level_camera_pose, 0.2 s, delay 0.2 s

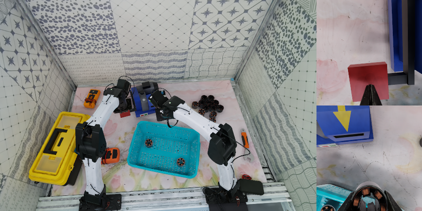R 30 838 502, -1 90 44, 99 -7 16, 42. L -209 881 562, -6 96 29, 98 1 19, 2. Camera 995, -1 83 56, 100 1 0
R507710375499590544599493516042 L448720391494596529598501519002

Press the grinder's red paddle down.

R500718385491589545596496527031
